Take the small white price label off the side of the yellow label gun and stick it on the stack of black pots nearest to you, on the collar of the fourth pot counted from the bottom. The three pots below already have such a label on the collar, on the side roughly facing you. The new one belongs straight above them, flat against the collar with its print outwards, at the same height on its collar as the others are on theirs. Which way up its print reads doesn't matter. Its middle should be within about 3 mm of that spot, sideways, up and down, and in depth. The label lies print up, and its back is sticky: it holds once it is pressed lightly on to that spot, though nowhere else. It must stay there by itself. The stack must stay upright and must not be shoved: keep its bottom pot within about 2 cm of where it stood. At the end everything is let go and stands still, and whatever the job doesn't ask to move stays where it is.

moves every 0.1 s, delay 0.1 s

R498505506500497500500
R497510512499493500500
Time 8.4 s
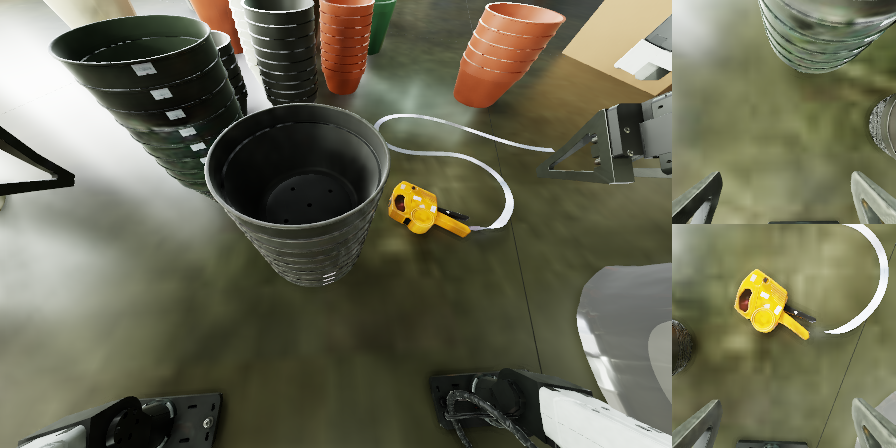C559 R583542294495589545600501509094 L419542285498588548600500503094

R494518522499488501492
R491524530499483501492
R488528534501479502489
R486529536503476502493
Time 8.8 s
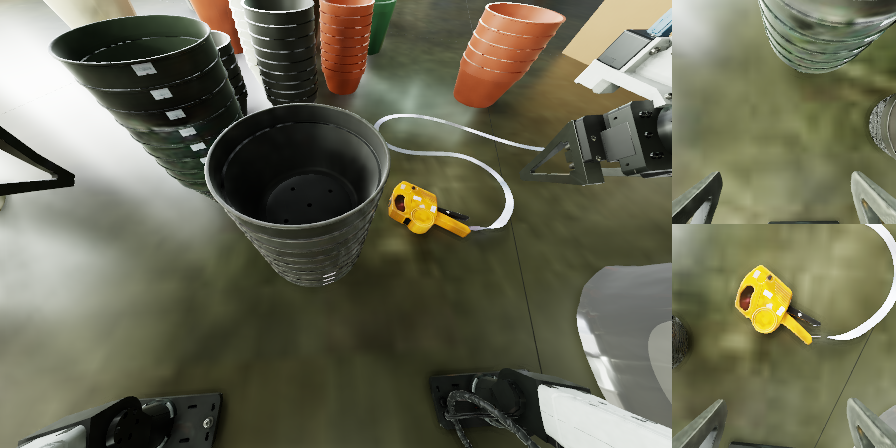C559 R582548300491591541598502518085 L419542285498588548600500503094

R487519527504480502500
R486519528505479503493
R484522529506477503493
R487518522505481503500
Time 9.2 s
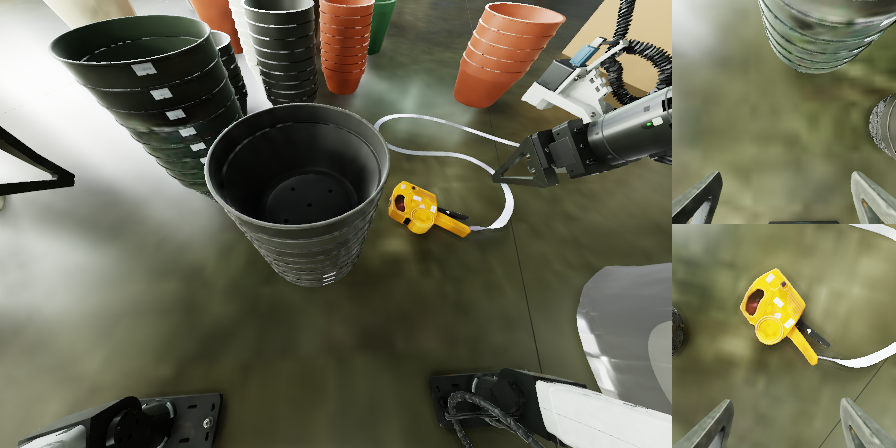C559 R580556308483590539593503536076 L419542285498588548600500503094

R486523523505480504492
R484523524507478504493
R481529526508475505490
R480533526508473505493
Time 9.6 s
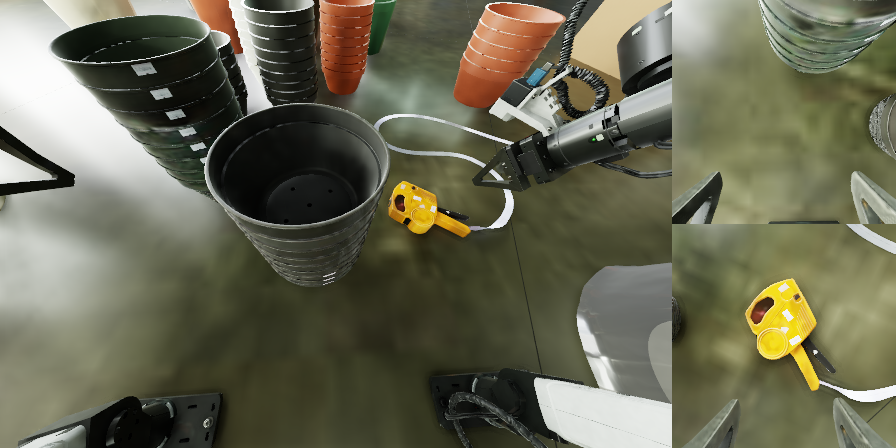C559 R577564314474589537585503552066 L419542285498588548600500503094

R480533525510473505489
R480531524512473506493
R479530521513473506490
R479530520513473506493
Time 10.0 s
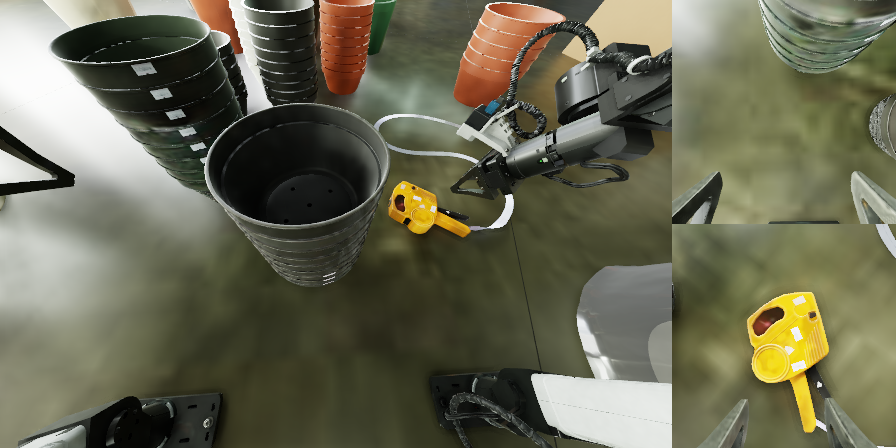C559 R573576320463586534571503570053 L419542285498588548600500503094

R480530520513474506500
R481528520513476507500
R483523517511479507500
R486519514508484506500
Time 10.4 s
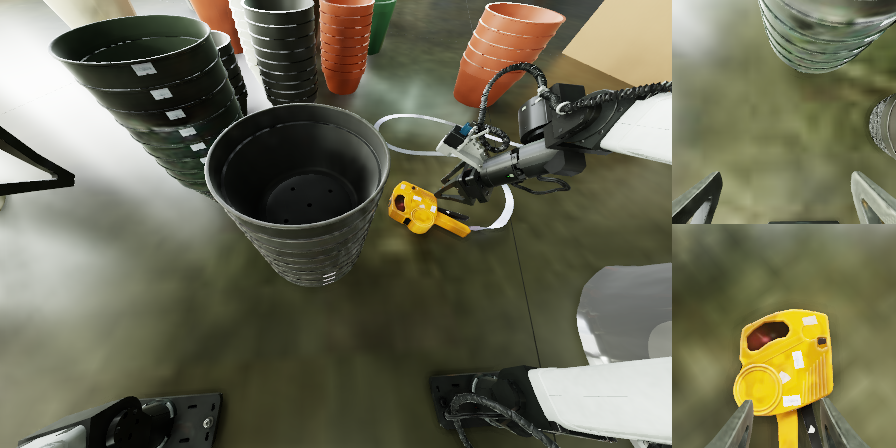C559 R569587326452582533554498584049 L419542285498588548600500503094

R488515511506488506500
R490513509504491505500
R491510508503493505500
R492509506502494505500
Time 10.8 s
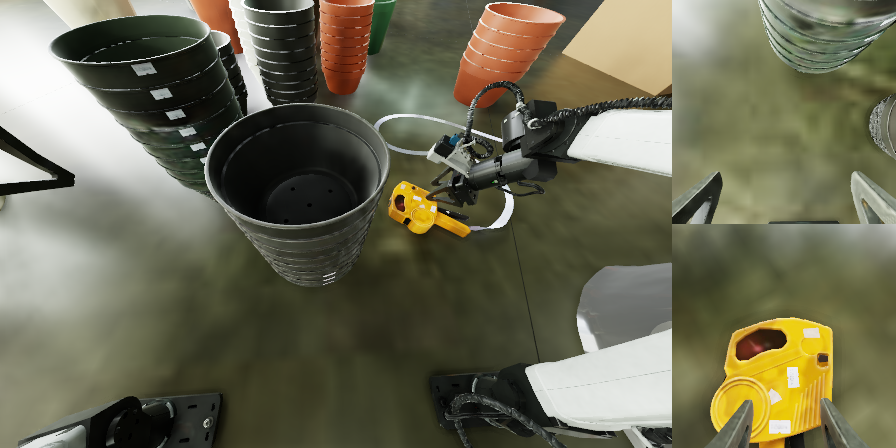C559 R568593329448579531546495589049 L419542285498588548600500503094

R492505505501495505500
R492504505501495505500
R493504505501495505500
R493503506501496505500
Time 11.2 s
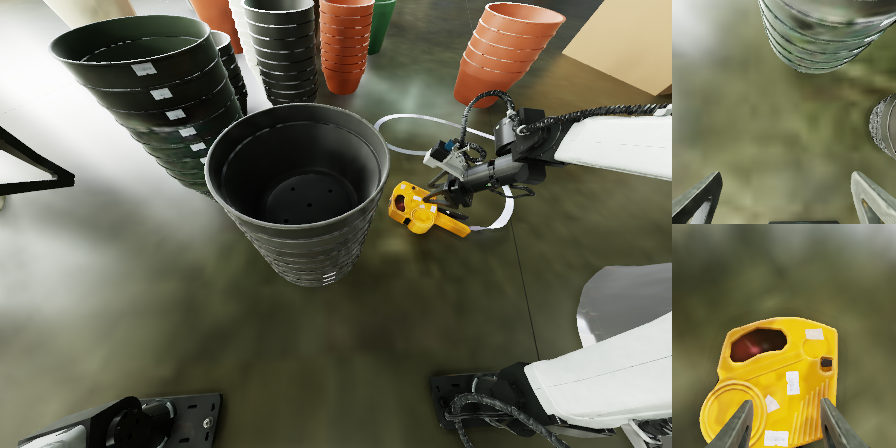C559 R567596330446579529543496590049 L419542285498588548600500503094

R493501507502496504500
R494498507502497504500
R494495506503497504500
R494494506502497504500
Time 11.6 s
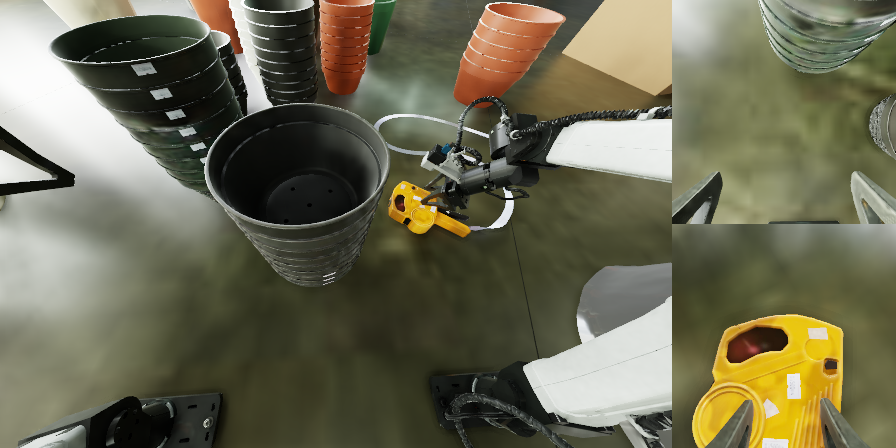C559 R567598330446579528542497591049 L419542285498588548600500503094

R494494505502497504500
R494494505502497504500
R494495504502497504500
R494495504501498504500
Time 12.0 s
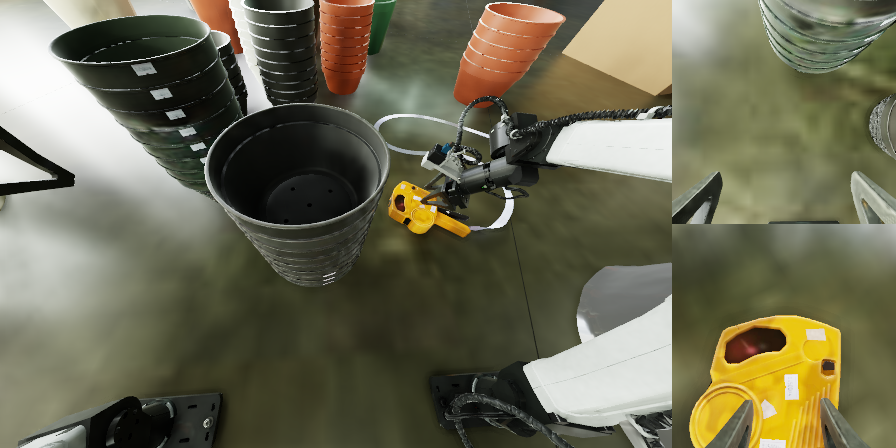C559 R567598331446579529542496591049 L419542285498588548600500503094

R494495504501498504500
R494495504501498504500
R494495504501498504500
R494495504501498504500
R494495503501498504500
R495497501501498503500
R496499499
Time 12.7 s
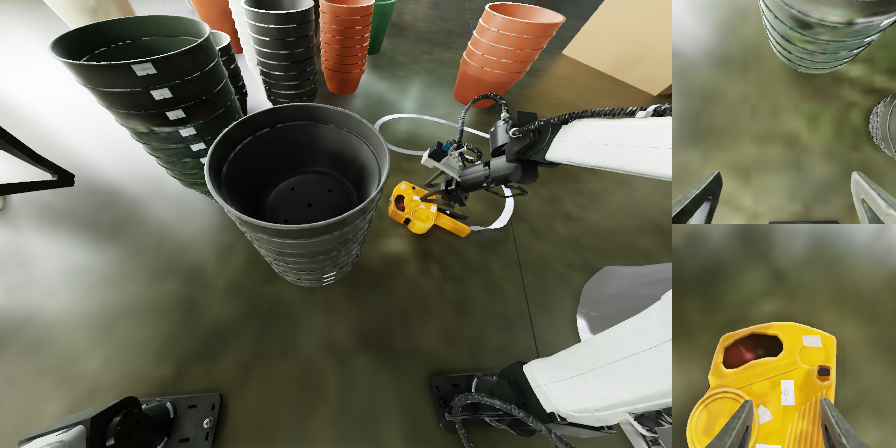C559 R566597332443577529541496591049 L419542285498588548600500503094

R498499499
R498500499
R498500499
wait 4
R499504500499500500494
R499507501498500500494
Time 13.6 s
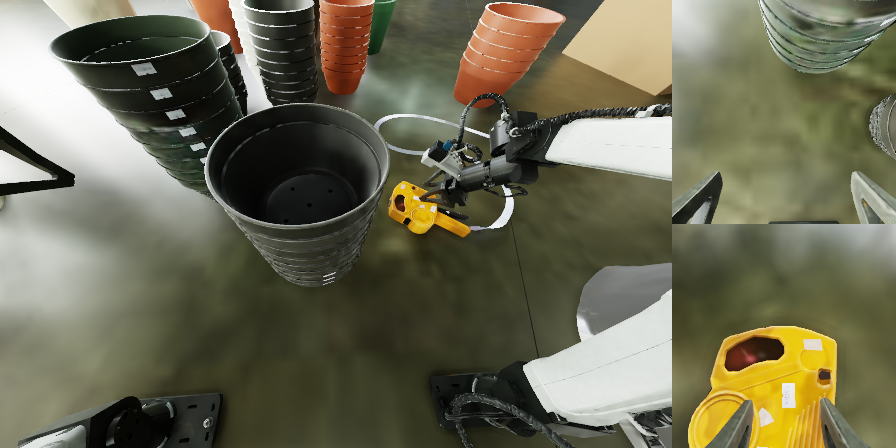C559 R566597332442576529540496591047 L419542285498588548600500503094

R499511502497500500488
R499511503497500500491
R500509504498500500495
R499507504
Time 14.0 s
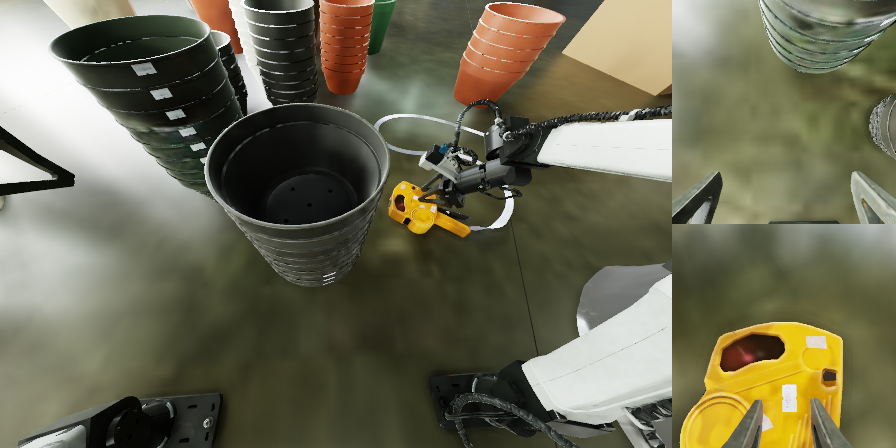C559 R566600332442577527540499591035 L419542285498588548600500503094

R499507503498500500500
R499505503
R499504503
R499504501
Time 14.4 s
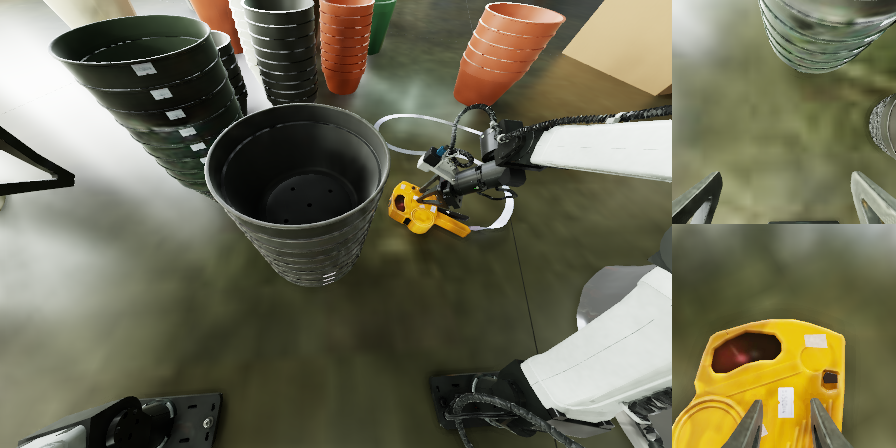C559 R566603333442577526540500592035 L419542285498588548600500503094

R499503500
R499503500
R499502500
R499502500
R499503500
R499502500
R499502500
R499502499
R499502499
R499502499
R499502500
R499502500
R499502499
R499502499
R499502499
R499505499498500500500
R499507499
R499508498497500500500
R499507499
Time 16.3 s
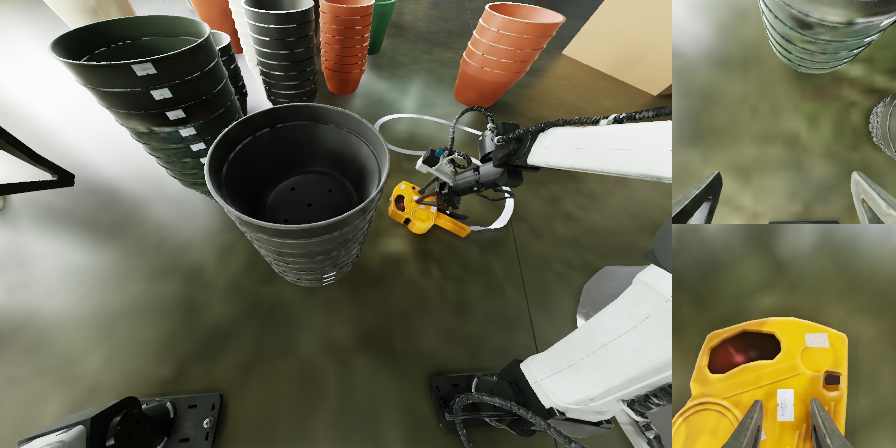C559 R566604333442577525540501592035 L419542285498588548600500503094

R499507498
R500507498
R500507498497500500495
R500507497497500500495
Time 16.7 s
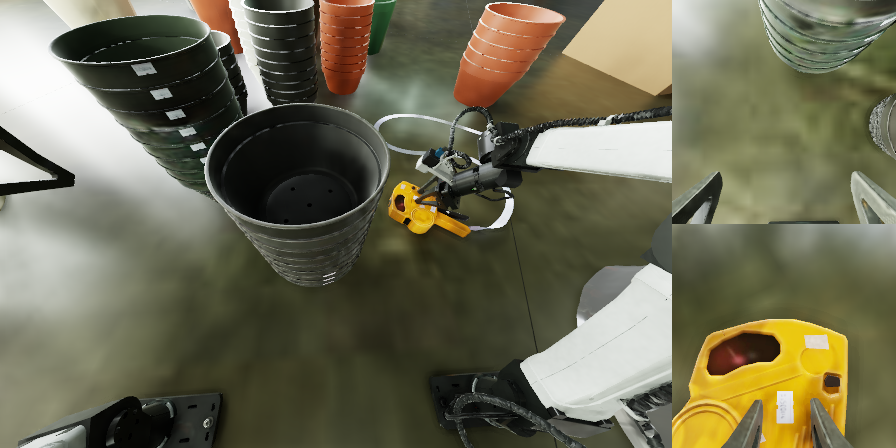C559 R565604334441577525540501592034 L419542285498588548600500503094

R500508497497500499494
R500508496497500499494
R501508496496500499494
R501508495496501499494
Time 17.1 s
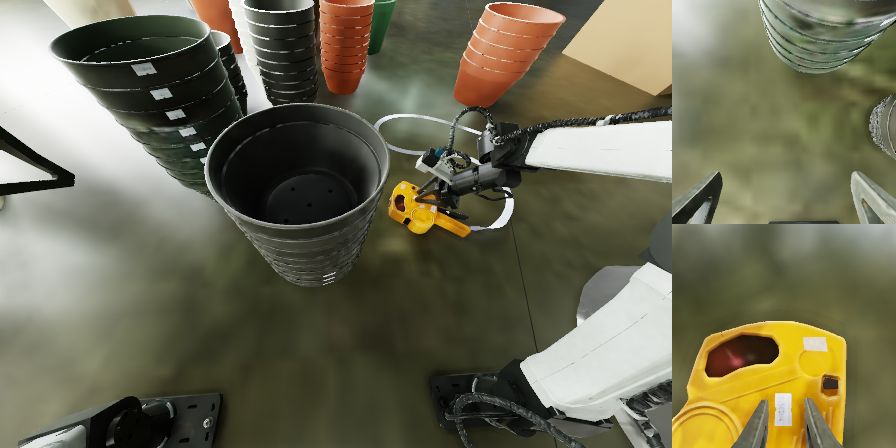C559 R565604334440576525540501592025 L419542285498588548600500503094

R501508496496501499494
R501508496496501498494
R502508495496501498494
R502508495496501498494
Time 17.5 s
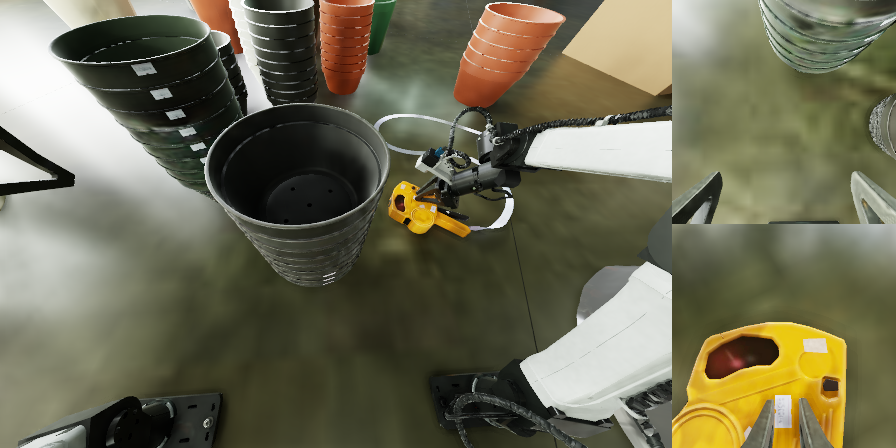C559 R565604334440576525540501592017 L419542285498588548600500503094

R502508495496501498494
R502508496496501498495
R503508496496501498495
R503508496496501498495
